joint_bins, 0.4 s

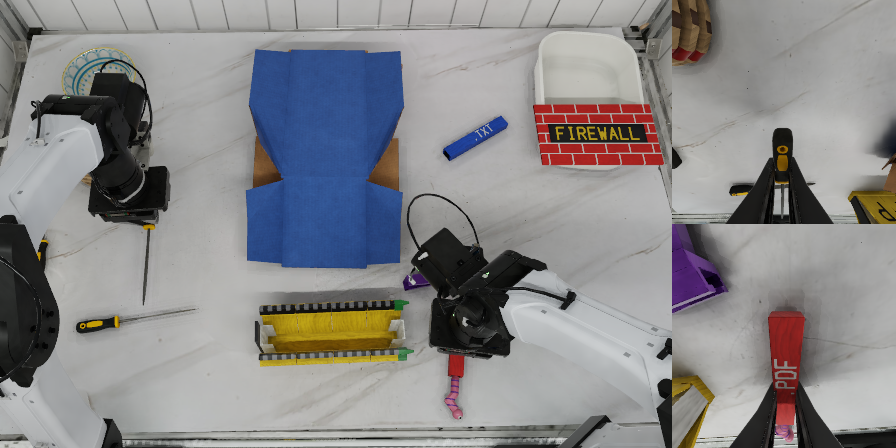R joints 38 86 44 -49 0 46, 174 -170 15, -1 -1 -100, -14 -99 1, 19. L joints -3 110 84 -65 1 -7, 352 283 60, -3 -2 -100, 7 -100 1, 15. Camera -7 6 846, 40 0 -91, -1 -100 0

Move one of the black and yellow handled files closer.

128 128 128 128 128 128 0 134 127 126 131 133 21 0
